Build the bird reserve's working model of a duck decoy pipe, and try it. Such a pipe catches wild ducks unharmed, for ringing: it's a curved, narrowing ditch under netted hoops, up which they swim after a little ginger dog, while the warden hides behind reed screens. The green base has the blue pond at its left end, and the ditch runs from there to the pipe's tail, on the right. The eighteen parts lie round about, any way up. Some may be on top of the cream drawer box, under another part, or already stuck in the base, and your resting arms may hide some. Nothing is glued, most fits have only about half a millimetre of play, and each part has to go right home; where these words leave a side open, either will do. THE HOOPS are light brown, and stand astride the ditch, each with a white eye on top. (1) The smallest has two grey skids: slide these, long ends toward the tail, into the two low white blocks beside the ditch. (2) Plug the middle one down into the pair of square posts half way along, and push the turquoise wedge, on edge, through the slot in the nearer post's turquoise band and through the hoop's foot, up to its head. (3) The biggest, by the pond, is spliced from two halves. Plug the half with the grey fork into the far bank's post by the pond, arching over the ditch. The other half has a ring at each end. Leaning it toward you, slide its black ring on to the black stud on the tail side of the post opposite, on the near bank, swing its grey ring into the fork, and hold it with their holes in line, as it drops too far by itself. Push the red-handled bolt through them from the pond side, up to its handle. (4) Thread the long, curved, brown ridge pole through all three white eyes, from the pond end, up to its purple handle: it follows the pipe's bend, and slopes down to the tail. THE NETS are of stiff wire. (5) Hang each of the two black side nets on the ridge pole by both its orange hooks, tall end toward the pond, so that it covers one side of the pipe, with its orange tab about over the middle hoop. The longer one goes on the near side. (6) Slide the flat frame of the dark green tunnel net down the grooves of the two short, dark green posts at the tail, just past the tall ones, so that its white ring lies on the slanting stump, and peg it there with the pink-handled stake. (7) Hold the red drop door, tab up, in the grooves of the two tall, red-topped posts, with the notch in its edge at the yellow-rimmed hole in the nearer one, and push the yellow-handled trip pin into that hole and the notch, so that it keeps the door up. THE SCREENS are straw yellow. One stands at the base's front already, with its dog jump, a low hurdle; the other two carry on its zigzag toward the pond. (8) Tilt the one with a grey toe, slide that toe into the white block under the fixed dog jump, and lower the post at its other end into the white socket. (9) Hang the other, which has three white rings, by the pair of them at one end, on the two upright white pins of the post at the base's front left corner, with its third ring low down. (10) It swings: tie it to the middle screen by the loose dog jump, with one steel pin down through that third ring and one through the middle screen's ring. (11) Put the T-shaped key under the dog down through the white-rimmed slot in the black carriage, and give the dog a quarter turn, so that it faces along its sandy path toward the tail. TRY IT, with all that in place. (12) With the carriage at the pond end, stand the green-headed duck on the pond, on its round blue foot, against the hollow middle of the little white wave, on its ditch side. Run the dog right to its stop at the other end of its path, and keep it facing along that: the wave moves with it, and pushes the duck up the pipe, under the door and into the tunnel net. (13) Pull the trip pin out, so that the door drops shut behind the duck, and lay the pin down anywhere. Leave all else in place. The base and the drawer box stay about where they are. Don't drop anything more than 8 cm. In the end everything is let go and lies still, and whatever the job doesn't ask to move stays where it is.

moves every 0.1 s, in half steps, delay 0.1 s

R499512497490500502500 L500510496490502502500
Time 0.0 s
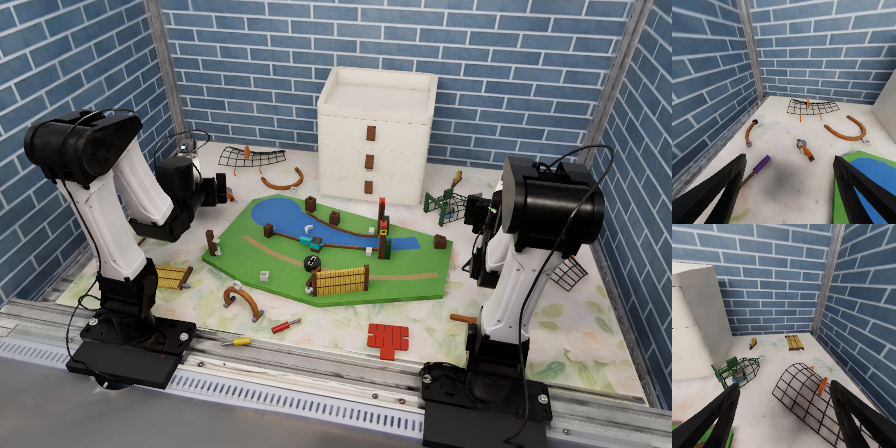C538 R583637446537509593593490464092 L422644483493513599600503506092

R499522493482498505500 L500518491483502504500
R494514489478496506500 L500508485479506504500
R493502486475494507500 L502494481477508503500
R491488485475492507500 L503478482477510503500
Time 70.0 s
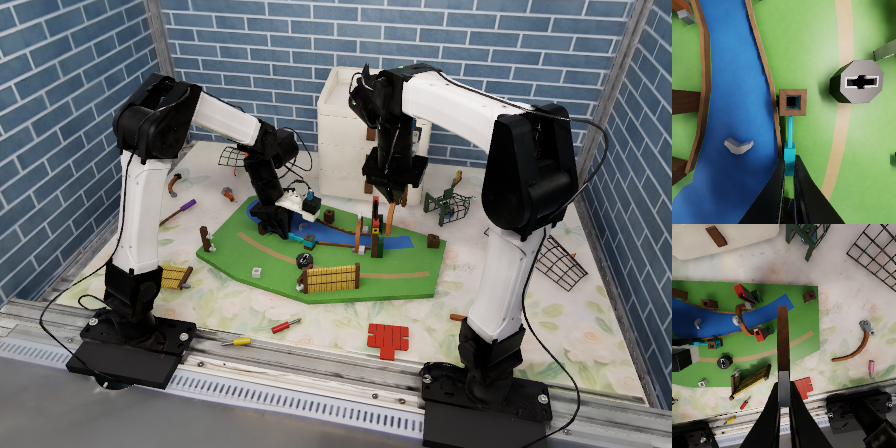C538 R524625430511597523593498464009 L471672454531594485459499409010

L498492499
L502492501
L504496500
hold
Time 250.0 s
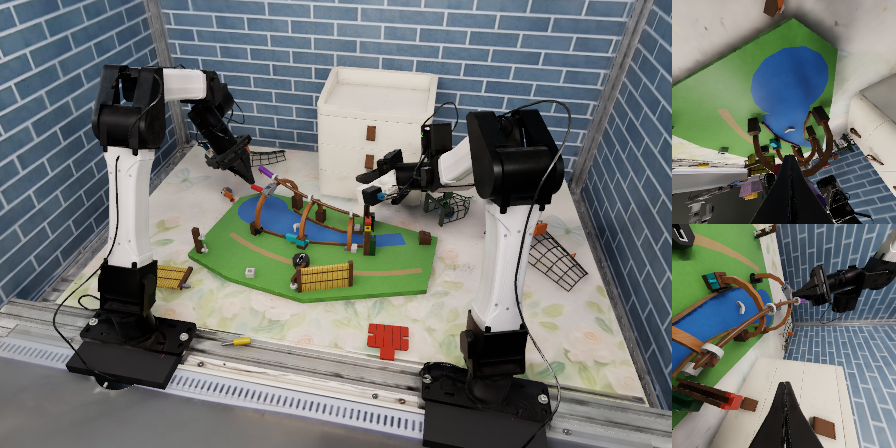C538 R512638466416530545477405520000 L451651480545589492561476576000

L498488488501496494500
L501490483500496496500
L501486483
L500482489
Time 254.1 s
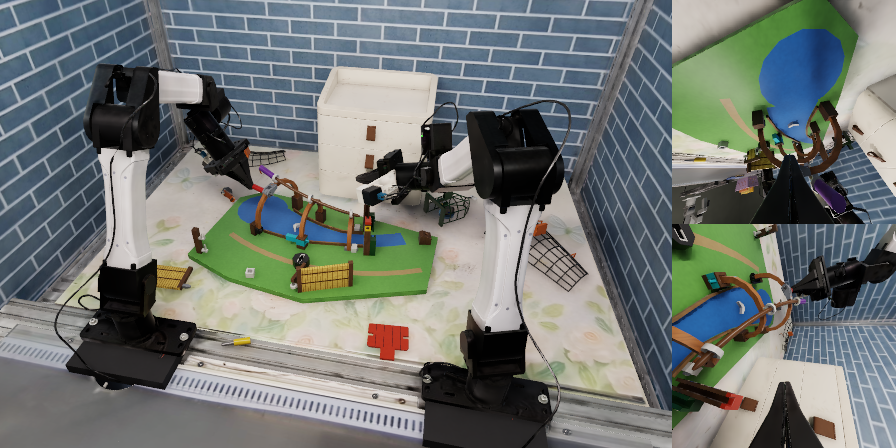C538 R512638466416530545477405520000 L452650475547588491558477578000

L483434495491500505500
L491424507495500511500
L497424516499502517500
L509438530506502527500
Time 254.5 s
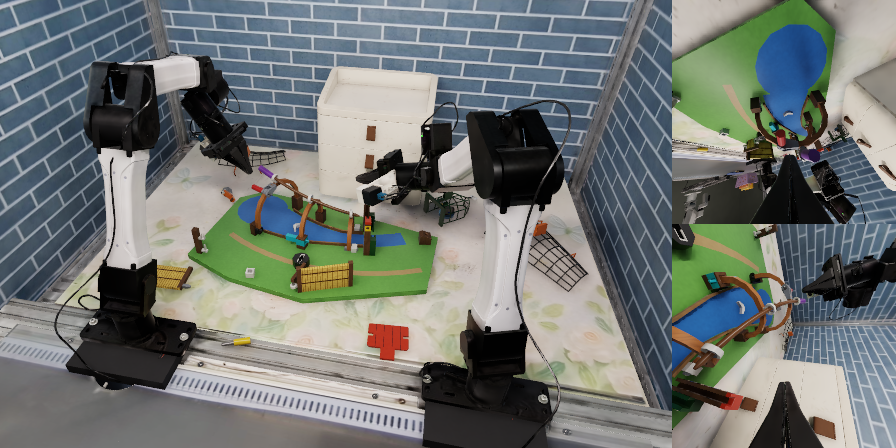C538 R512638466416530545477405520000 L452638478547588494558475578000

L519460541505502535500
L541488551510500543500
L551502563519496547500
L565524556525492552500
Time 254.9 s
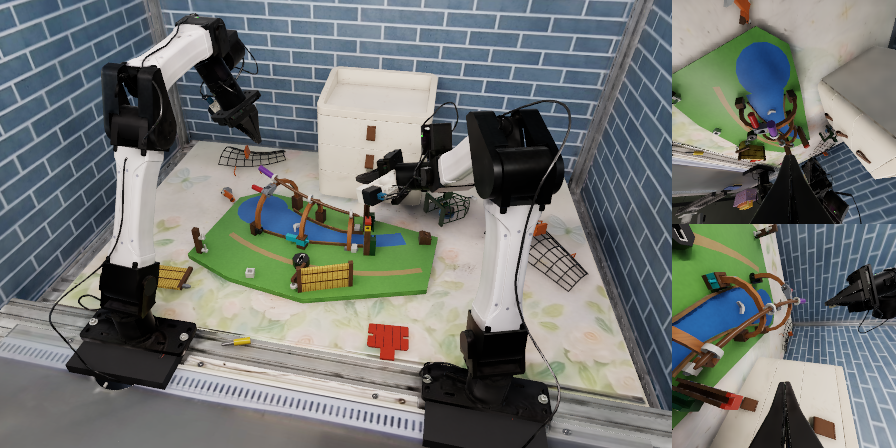C538 R512638466416530545477405520000 L460625488534594506564472572000

L575536552528490556500
L555576509508494556500
L531610470489498556500
L481618448471494551500
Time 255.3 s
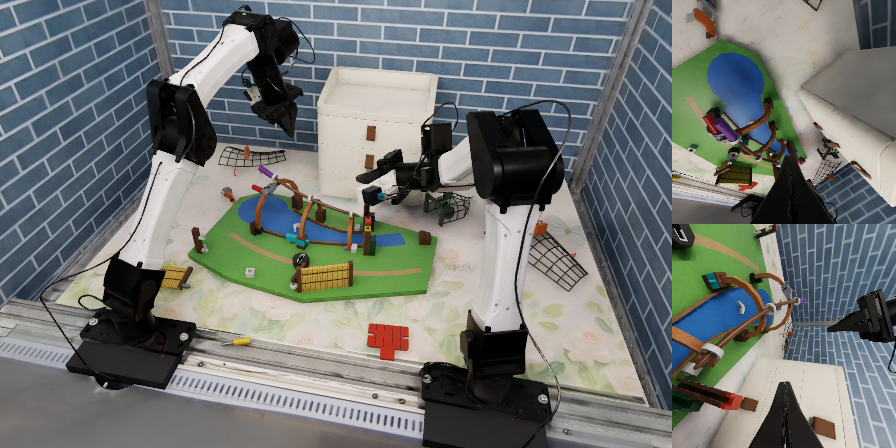C538 R512638466416530545477405520000 L477630488514598515572479566000

L457598458474494541500
L457572484486492527500
L467554496494494519500
L477528508502496510500
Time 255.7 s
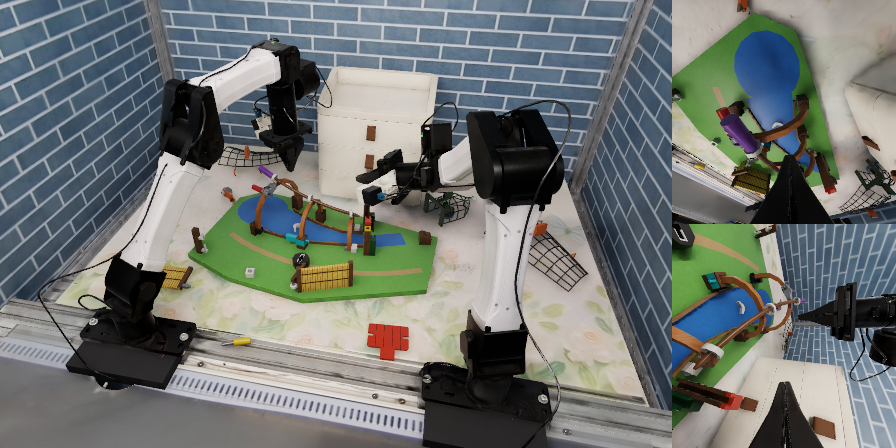C538 R512638466416530545477405520000 L473645480498600500573502569000

L484508513507498505500
L484502511507498505500
L484500511507498505500
L484502511504498506500
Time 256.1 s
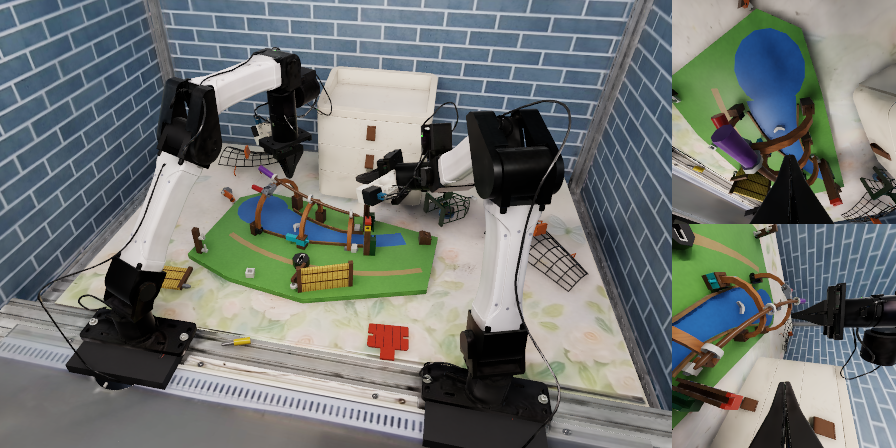C538 R512638466416530545477405520000 L473646480498600501573501569000

L483500510504498506500
L484500511504498506500
L484498511504498506500
L485500509502498505500
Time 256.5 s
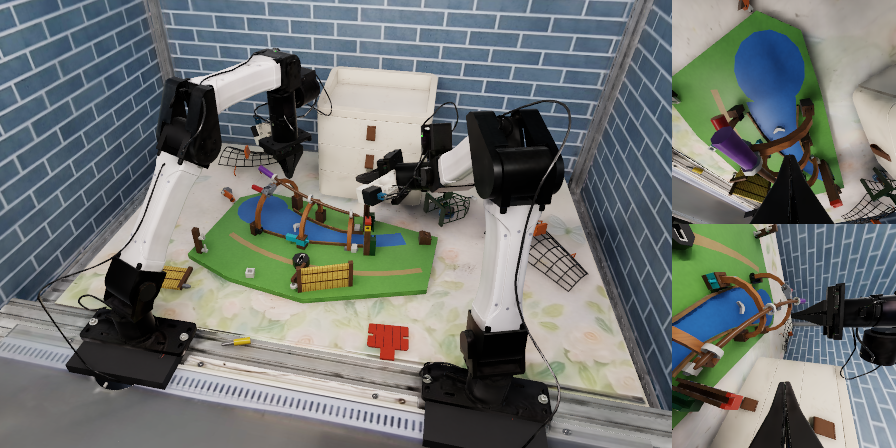C538 R512638466416530545477405520000 L472646481497600502573501569000

L488500508
L491498505
L497498503
L501500498
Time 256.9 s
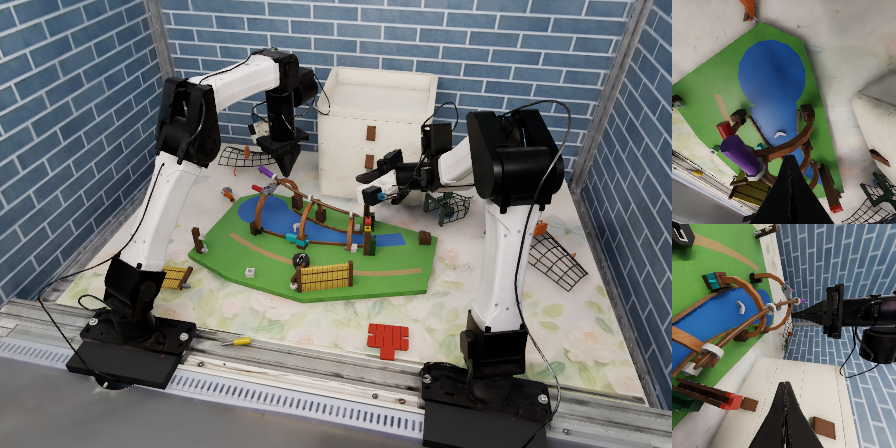C538 R512638466416530545477405520000 L470646482496600503572501570000

hold
L500506496
L502506496
L502506496
L501506498
L501506498
L501504498
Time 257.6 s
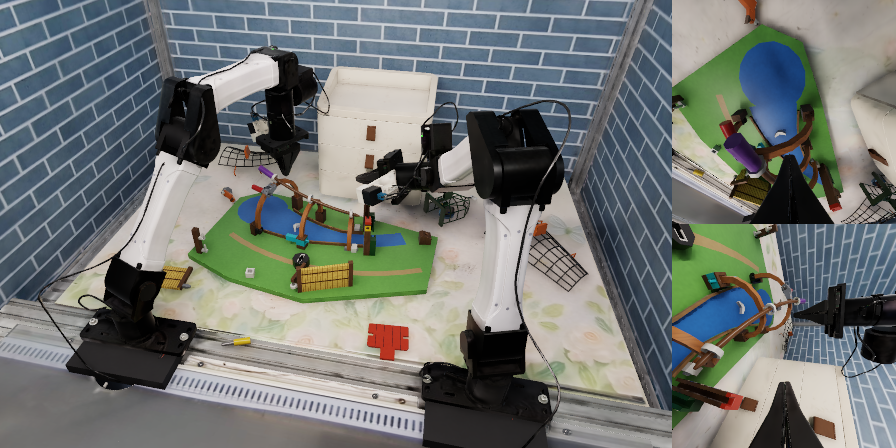C538 R512638466416530545477405520000 L470645482496600503572501570000

L503504499
L501504498
L503504499
L503504499
L503504499
L500504500
L500504500
L500506500
L502508501
L502512501
L499516502
L499518502
L501518503
L503514503
L503514503
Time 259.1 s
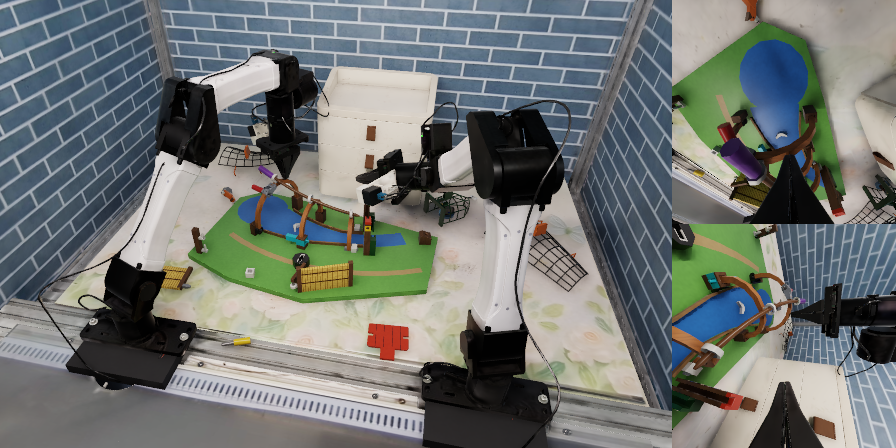C538 R512638466416530545477405520000 L470647482495600502572502570000

L500514504
L498514504
L498510504
L498510504
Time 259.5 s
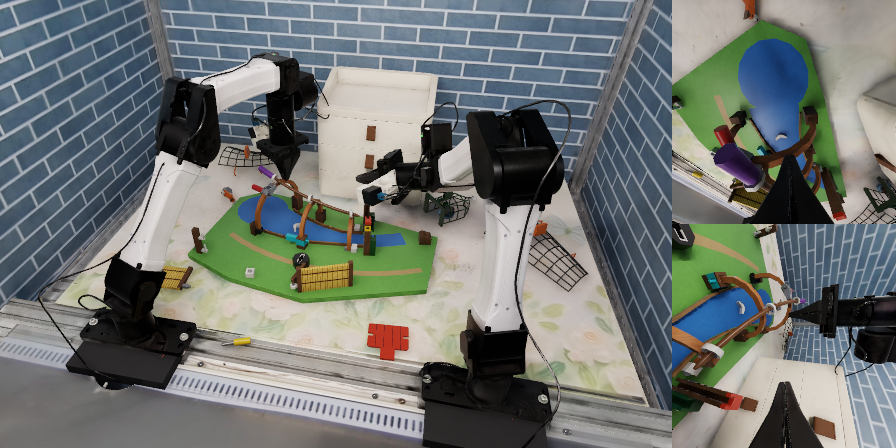C538 R512638466416530545477405520000 L470648482495600502572502570000

L500500500
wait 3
L499488497500502500500
L496476494497502501500
L500468500501510498526
L505466509503518497526
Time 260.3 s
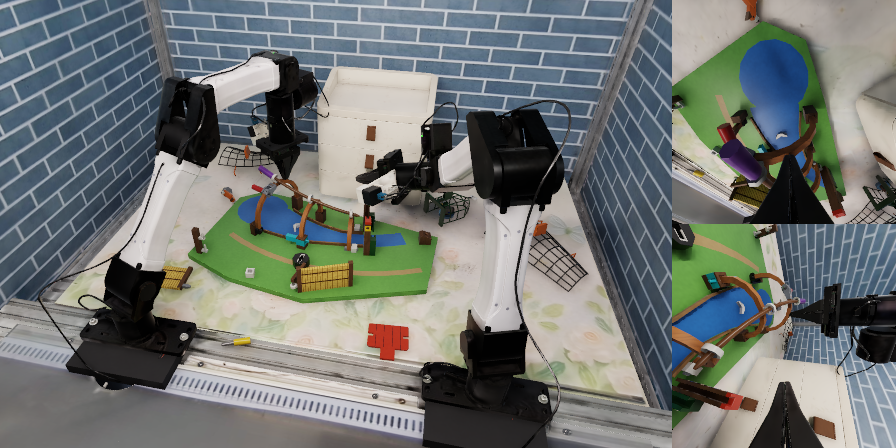C538 R512638466416530545477405520000 L470645482495600503572501569007

L505478509506528496518
L505488509506534496500
L504498506506540496500
L505496509509544495500
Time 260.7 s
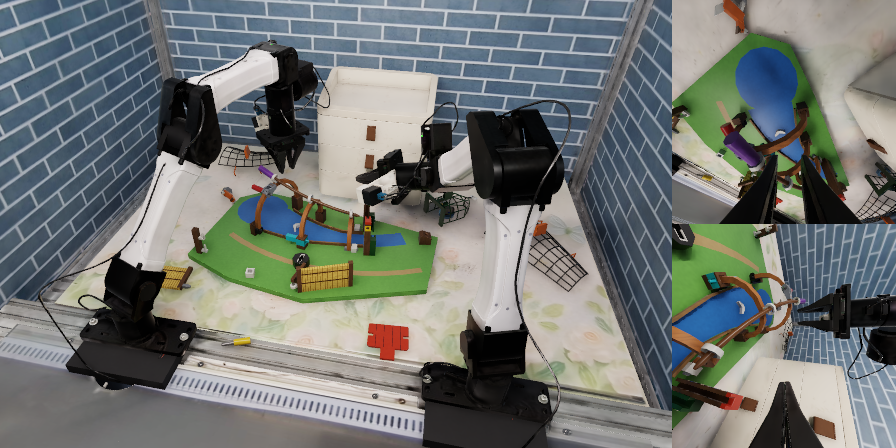C538 R512638466416530545477405520000 L471643483497600505581499559025

L507494509511548494500
L508484512517550492500
L508476512519554491500
L509466515523556488500
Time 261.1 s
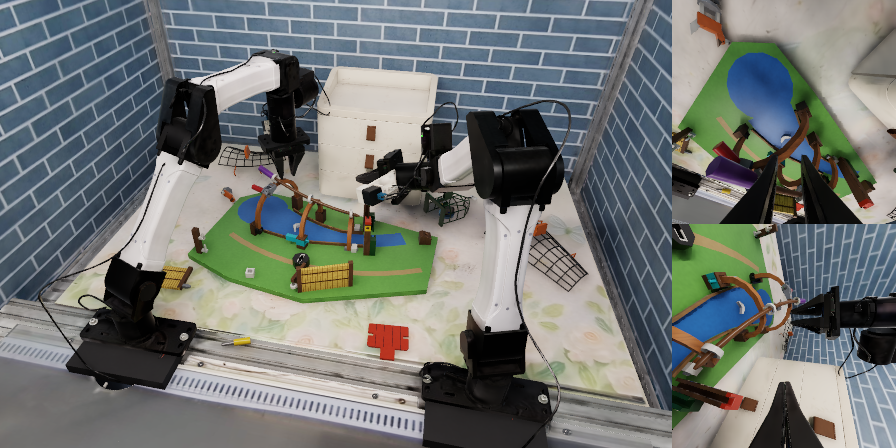C538 R512638466416530545477405520000 L471647483498600505591500542025

L510464517524560489500
L512468518526562490500
L512470518526564491500
L512470518527566492500
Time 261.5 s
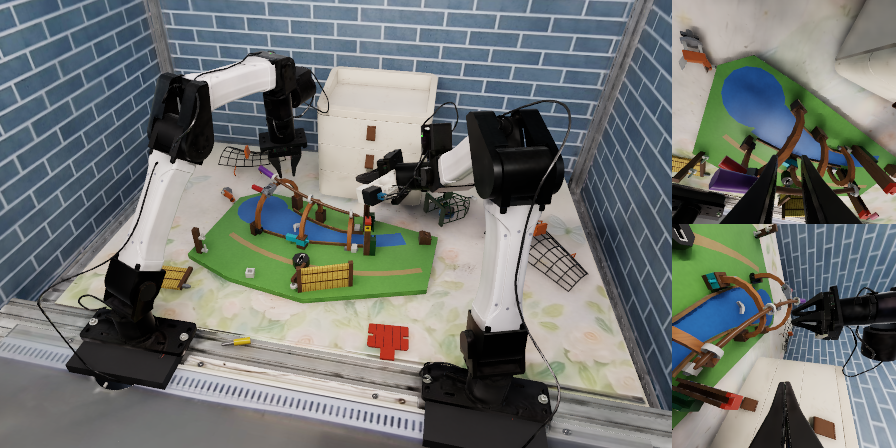C538 R512638466416530545477405520000 L472647482502599511599496515025

L512468518529570493500
L512468518532572492500
L512466518534574493500
L514466519534574493500
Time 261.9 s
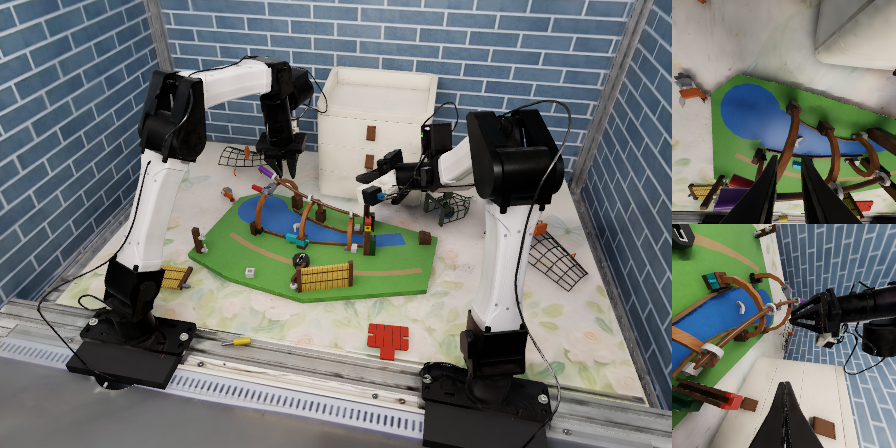C538 R512638466416530545477405520000 L472647482508598516598496479025

L513468521535572494500
L512472523535568495500
L509482519530552496500
L508490517524536495500
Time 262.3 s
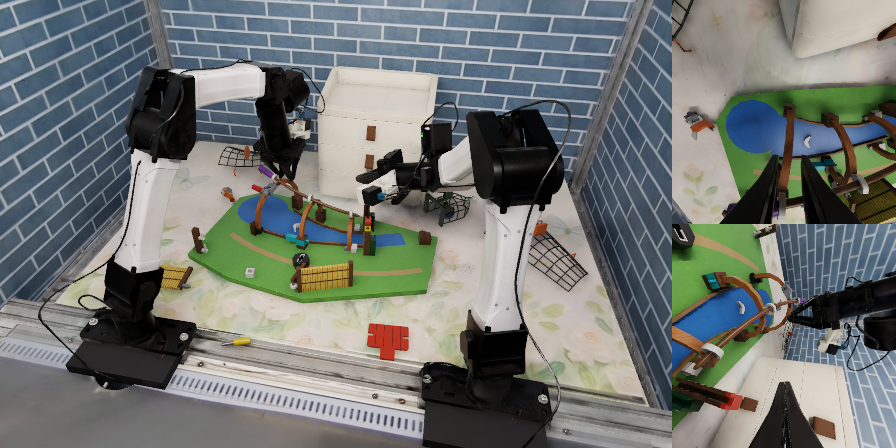C538 R512638466416530545477405520000 L472648481513597521586500449025

L508486517518522493500
L510476517517512492500
L509468519517506492500
L508468517515504491500
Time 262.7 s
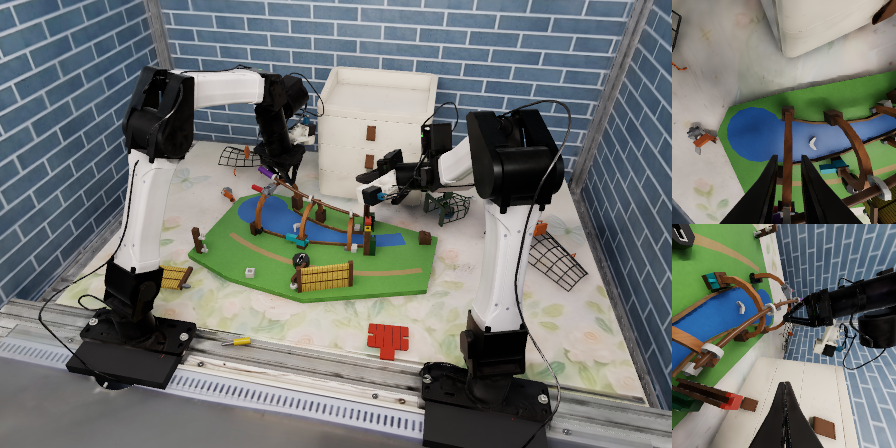C538 R512638466416530545477405520000 L473651481514597522581501442025

L507468514512504492500
L505470513512502492500
L504472511512502492500
L503478508509500493500
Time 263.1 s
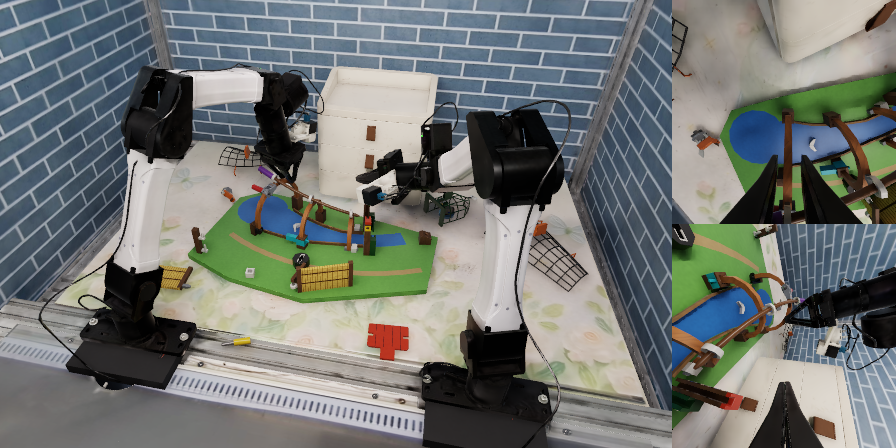C538 R512638466416530545477405520000 L473648482516595525581502441025

L501490507
L500500504
L499508502
L501508498
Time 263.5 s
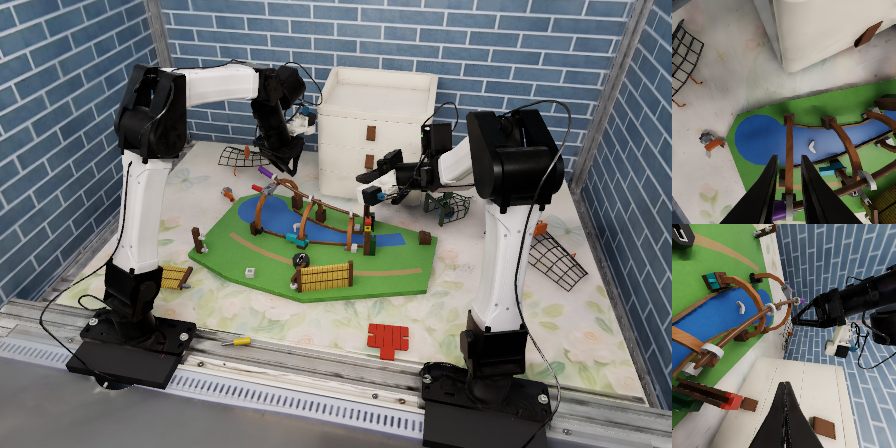C538 R512638466416530545477405520000 L473646483518594529581502441025

L501508498
L501508498
L501508498
L501508498
L501508498
L501508498
L501508498
L501506498
L501506498
L501506498
L501506498
L501504498
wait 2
